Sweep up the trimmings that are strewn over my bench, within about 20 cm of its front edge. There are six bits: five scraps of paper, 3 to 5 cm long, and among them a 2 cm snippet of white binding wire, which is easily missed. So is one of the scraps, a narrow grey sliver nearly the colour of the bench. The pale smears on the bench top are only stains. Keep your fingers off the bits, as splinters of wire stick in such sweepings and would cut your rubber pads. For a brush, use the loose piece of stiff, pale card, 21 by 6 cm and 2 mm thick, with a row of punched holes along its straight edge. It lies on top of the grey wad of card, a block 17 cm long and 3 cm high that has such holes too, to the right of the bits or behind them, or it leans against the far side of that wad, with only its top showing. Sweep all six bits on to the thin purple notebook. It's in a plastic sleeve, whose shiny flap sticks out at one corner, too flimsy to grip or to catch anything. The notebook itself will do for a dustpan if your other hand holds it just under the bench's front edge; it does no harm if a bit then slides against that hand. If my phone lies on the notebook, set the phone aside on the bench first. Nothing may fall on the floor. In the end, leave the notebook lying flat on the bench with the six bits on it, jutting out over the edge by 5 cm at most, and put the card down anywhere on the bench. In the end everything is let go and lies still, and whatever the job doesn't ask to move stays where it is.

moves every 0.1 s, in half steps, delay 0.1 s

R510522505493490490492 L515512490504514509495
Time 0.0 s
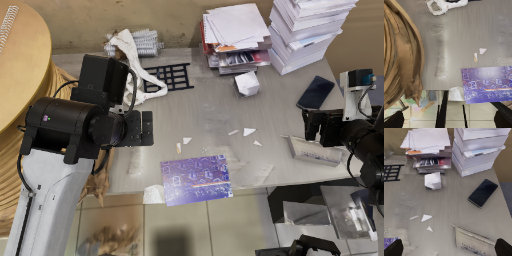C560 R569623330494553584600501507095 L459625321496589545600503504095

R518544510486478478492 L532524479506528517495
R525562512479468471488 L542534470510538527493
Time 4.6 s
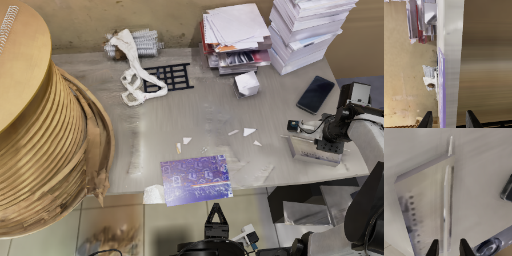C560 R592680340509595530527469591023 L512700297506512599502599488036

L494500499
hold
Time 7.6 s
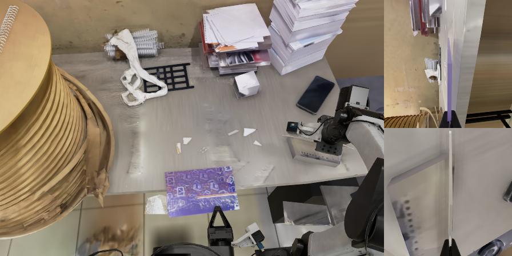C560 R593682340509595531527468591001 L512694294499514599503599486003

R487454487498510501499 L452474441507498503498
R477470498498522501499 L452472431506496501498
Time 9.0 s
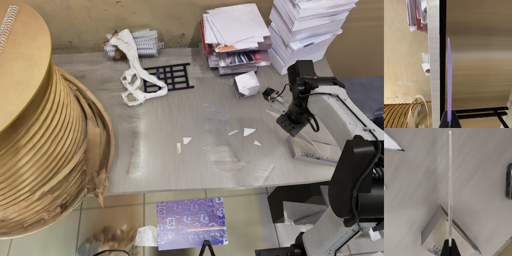C560 R571678351517597518577475559002 L504708275500511599504599489003

R467494519497564499499 L494496578
R469494515499558498499 L496488582502500506498
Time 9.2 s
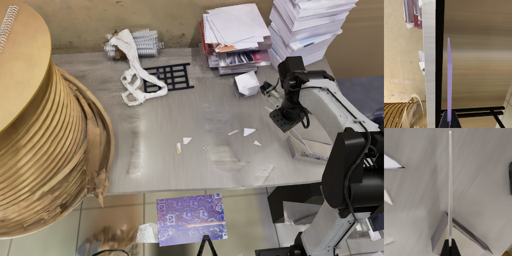C560 R568678353518597515585477548002 L503710279498511599505599489003

R478492507499550498499 L508482567
R478492507498548497499 L521482539502506499498
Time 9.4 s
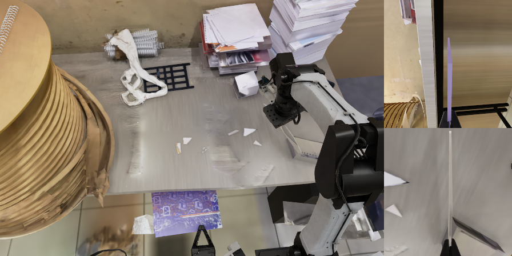C560 R565679355518598512590478537002 L501710286495512599503599488003

R479492511498546497499 L525486517504508499498
R479494511498542497499 L519488507504508502498
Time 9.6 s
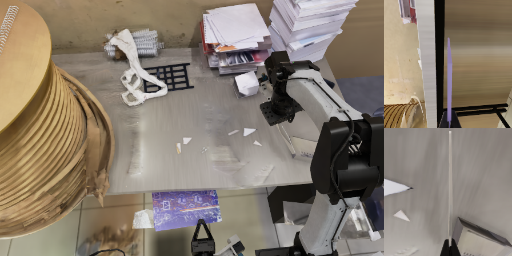C560 R562679356519598510594479527002 L501709289496512599504599488003

R488494503498532497499 L512486504504506502498
R492492498497528495499 L507486503
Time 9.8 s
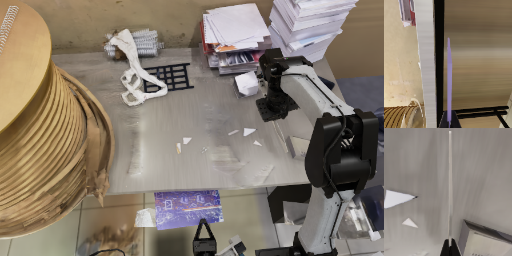C560 R560679358519598508596480519002 L503710289497512599503599488003

R493490500499524496499 L507482503
R489492505499522496499 L504482502
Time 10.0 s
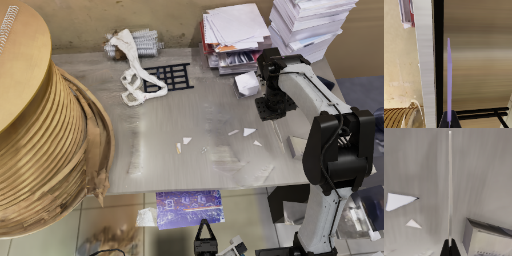C560 R559679358519598506597480513001 L503710289498512599503599488003

R486494504499522496499 L502486503
R487494506498522497499 L499492503
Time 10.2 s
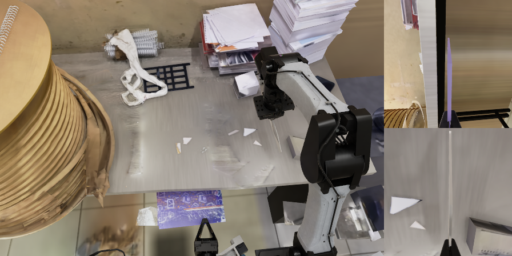C560 R558679359519598505598480509001 L504709289499511599503599489003

R487494506498522497499 L497496502
R491492501498516497499
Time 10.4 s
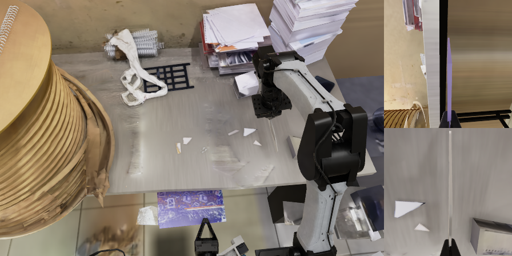C560 R557680360519598504598480504001 L504708290499510599503599490003

R495492496498510497499
R498492494498506497499
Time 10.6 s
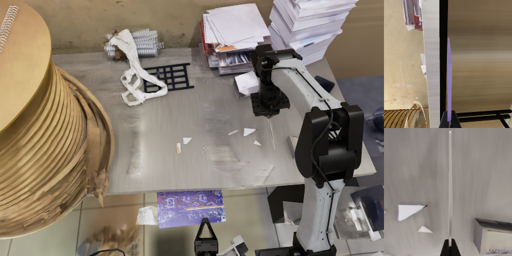C560 R557680361520598503598480501002 L504708290499510599503599490003

R499492496
R501492497
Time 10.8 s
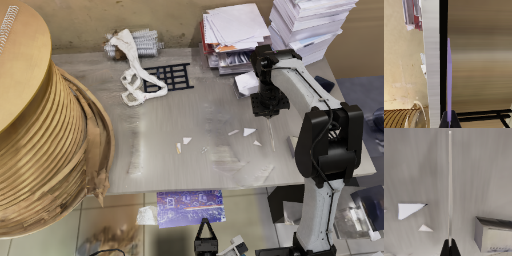C560 R556680360520598502598480500002 L504708290499510599503599490003

R499492498
R500494500
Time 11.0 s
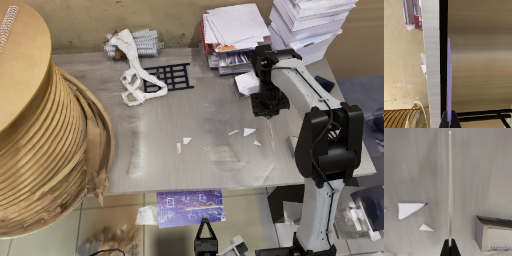C560 R556679360520598502598480500002 L504708290499510599502599490003

R502496499
R504498499
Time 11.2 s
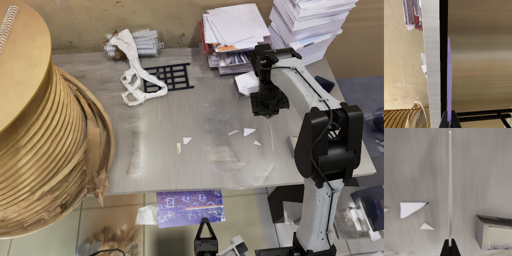C560 R556679360520598502598480499002 L504708290499510599502599490003

R506500498
R504500499
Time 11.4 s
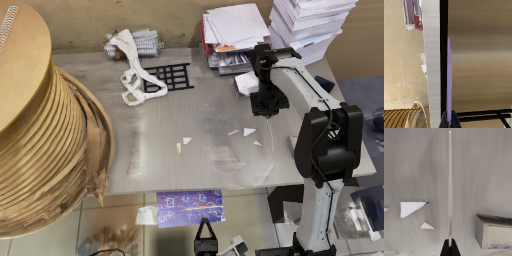C560 R556679360520598502598480499002 L504708290499510599502599490003

hold
hold
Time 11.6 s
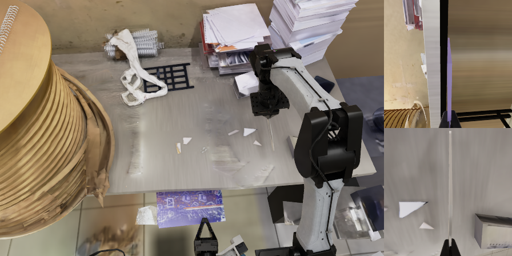C560 R556679360521598502598479499002 L504708290499510599502599490003

hold
hold
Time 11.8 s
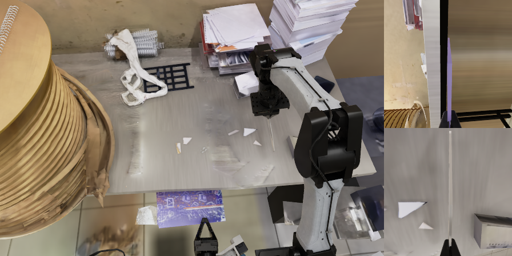C560 R556679360521598502598479499002 L504708290499510599503599490003

hold
R500518500
R501536497
R499556496
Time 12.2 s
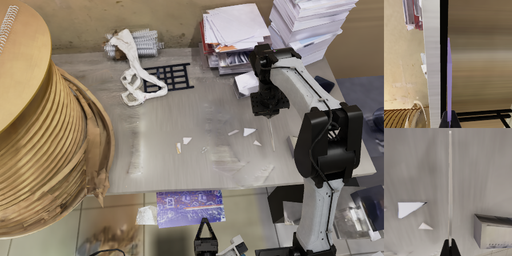C560 R556679360521598502598479499002 L504708290499510599503599490003

R501566497
R499554506
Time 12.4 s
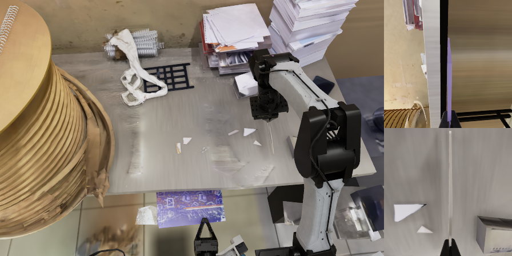C560 R557683358521598500598479499002 L504708290499510599503599490003

R497544509
R498538508
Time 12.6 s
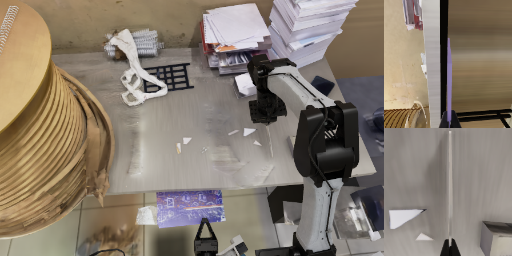C560 R557687358521598500598479499002 L504708290499510599503599490003

R499538506
R499534503
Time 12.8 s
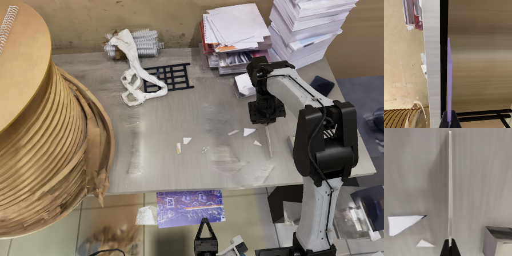C560 R556689359521598501598479499002 L504708290499510599503599490003

R500538500
R487538499
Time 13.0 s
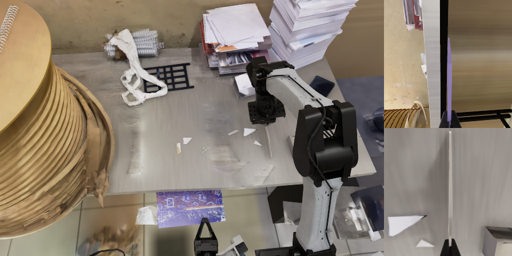C560 R556689359522598501598478500002 L504708290499510599503599490003

R471538500
R457538500
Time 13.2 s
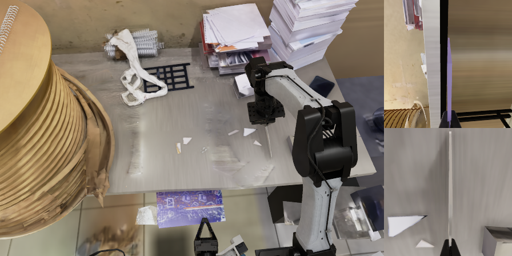C560 R556689359523597502597477500002 L504708290499510599503599490003

R445538500
R433536500501502509499
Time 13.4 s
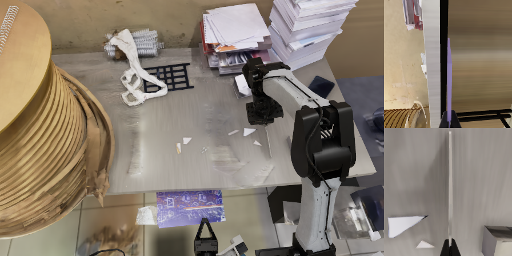C560 R556689359527596502596473500002 L504708290499510599503599490003

R422536501499502513499
R411536503499500517499
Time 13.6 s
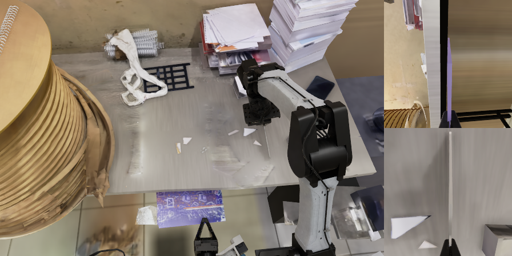C560 R554689359530595503595470501002 L504708290499510599503599490003

R407536503499500520499
R406536499499498520499
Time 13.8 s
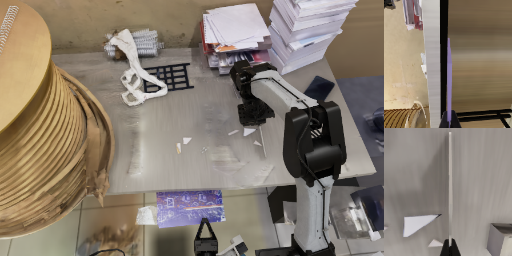C560 R550689359531595504595469502002 L504708290499510599503599490003

R403536498498496523499
R402536497496496524499
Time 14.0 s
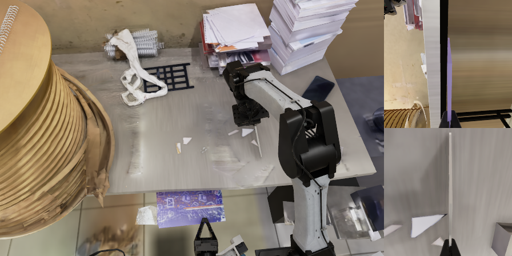C560 R546689359532595505595468503002 L504708290499510599503599490003

R404536496496494524499
R404536496495494522499
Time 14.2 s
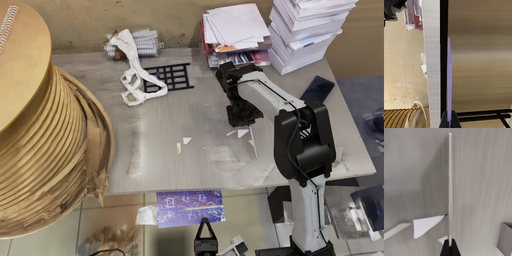C560 R543689359532595506595468505002 L504708290499510599503599490003

R405536493495494522499
R404536491495494522499
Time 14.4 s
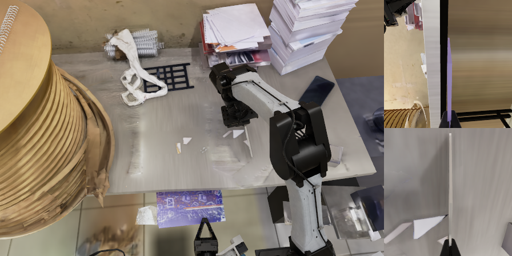C560 R537689359531595507595468507002 L504708290499510599503599490003

R404536488494494523499
R404536488494494523499
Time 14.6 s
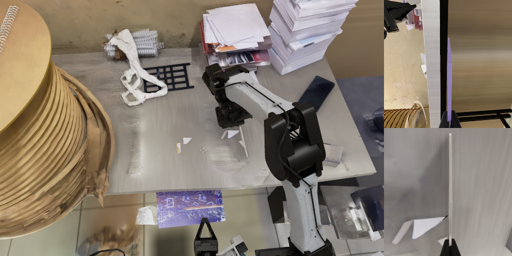C560 R533689359531595508594468509002 L504708290499510599503599490003

R404536488493494522499
R405536486493492522499
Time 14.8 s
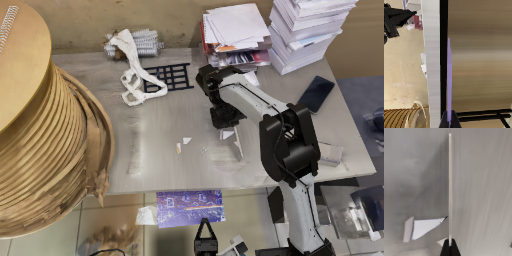C560 R529689359530595509594469511002 L503708290499510599503599490003

R406536485493492522499
R407536482491492520499
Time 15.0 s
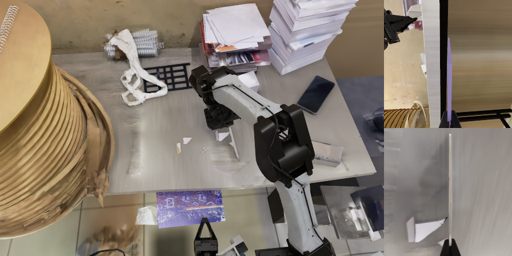C560 R524689358530595510594469514002 L503708290499510599503599490003

R407536482491492520499
R409538481491492520499
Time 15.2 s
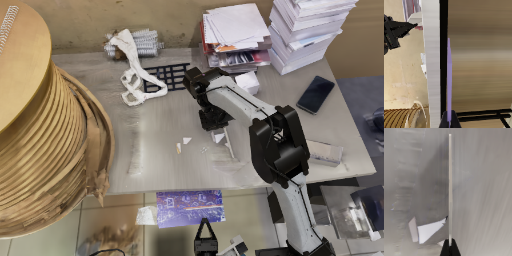C560 R520689358529595511594469516002 L503708290499510599503599490003

R409538478491492520499
R409538478490494518499
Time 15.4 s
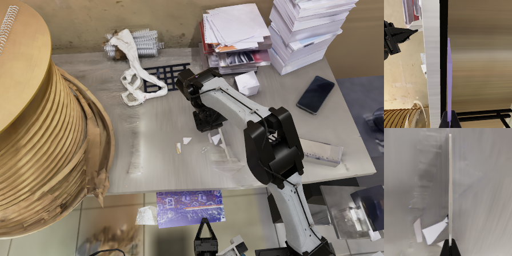C560 R516689357529595512593469518002 L503708290499510599503599490003

R408538476490494518499
R409538474490492518499
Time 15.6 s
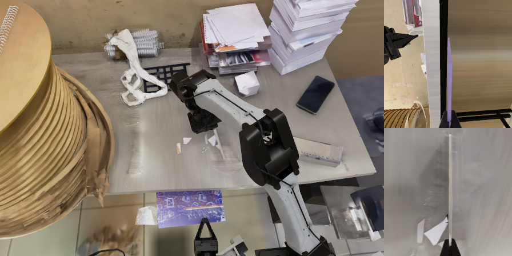C560 R513689357528595513593469520002 L503708290499510599503599490003

R410538472490492518499
R415538472489488517499
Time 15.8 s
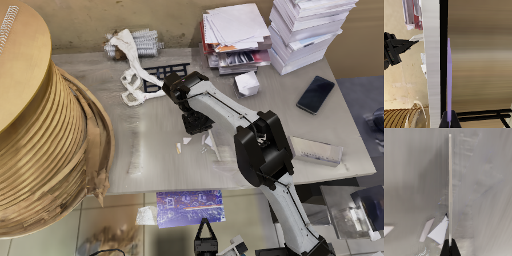C560 R507689356528595514592469523002 L503708290499510599503599490003

R418538473489484517499
R425538473488476518499
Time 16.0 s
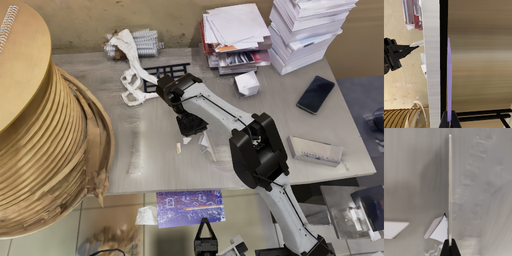C560 R503689355527595515592469525002 L503708290499510599503599490003

R429538472487468516499
R435538473487462516499
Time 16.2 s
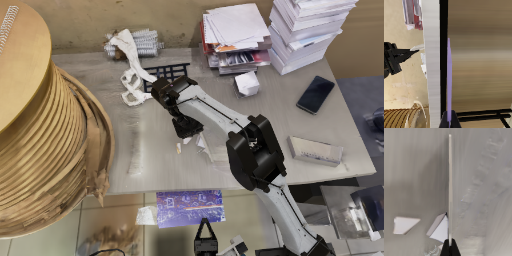C560 R501689354527595516590469530002 L503708290499510599503599490003

R436538472488456515499
R439538473488456518499
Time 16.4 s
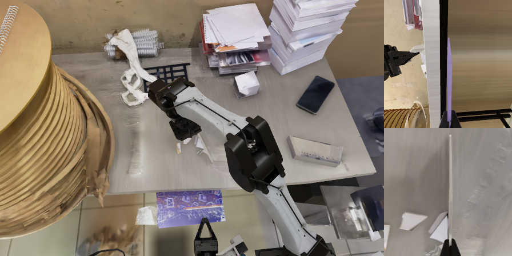C560 R499689353526595517587469537002 L503708290499510599503599490003

R438538471488456518499
R438538471486460519499
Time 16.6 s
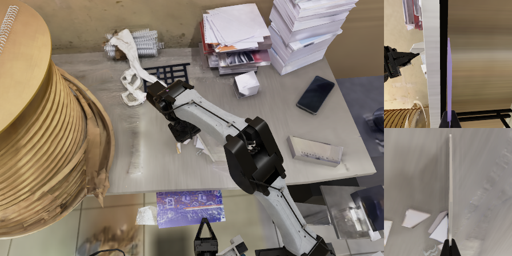C560 R498689352526595520584468544002 L503708290499510599503599490003

R439538468486460519499
R437538465484458520499
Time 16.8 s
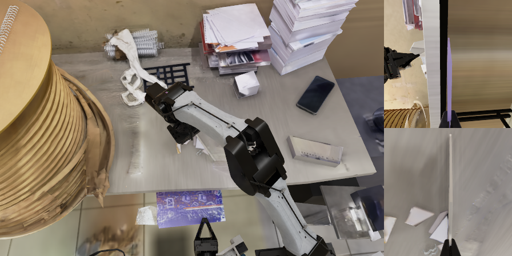C560 R497689352525594521580467550002 L503708290499510599503599490003

R438538464484460520499
R442538466484468520499
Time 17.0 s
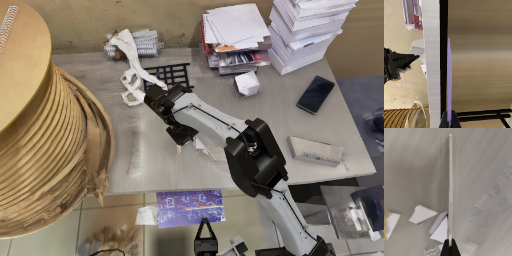C560 R496689352524594523576467556002 L503708290499510599503599490003

R446538468483478521499
R450538471483484521499
